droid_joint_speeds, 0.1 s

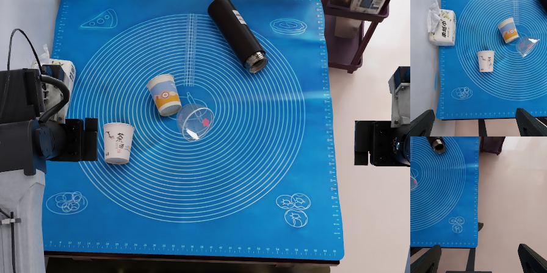R joints -12 78 98 -83 -6 -12, 280 -271 307, 47 0 -88, 2 -100 1, 92. L joints 10 74 88 -76 6 9, 284 262 277, 48 -2 -88, 0 -100 2, 92. Camera -77 13 1061, 43 1 -90, 3 -100 0

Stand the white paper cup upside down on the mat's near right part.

[0.00, 0.00, 0.00, 0.00, 0.00, 0.00, 0.00, -0.18, -0.19, -0.72, 0.71, -0.08, -0.17, 0.00]
